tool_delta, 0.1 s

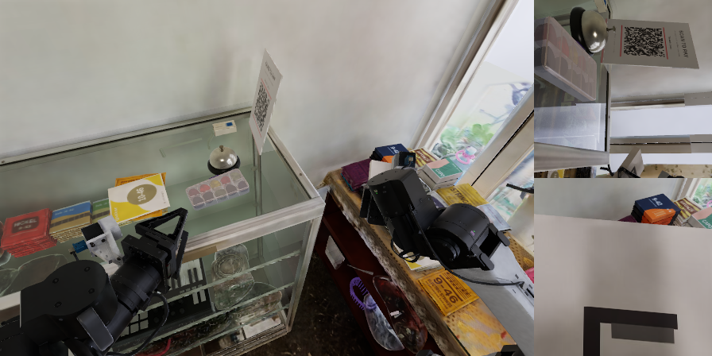R 273 467 381, 23 52 82, 97 -7 -23, 81. L -144 383 251, 35 15 93, 19 -98 8, 57. Camera 862, 0 73 69, 100 0 0

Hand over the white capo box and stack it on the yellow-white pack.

R502486461514507494459 L475499499493488509502
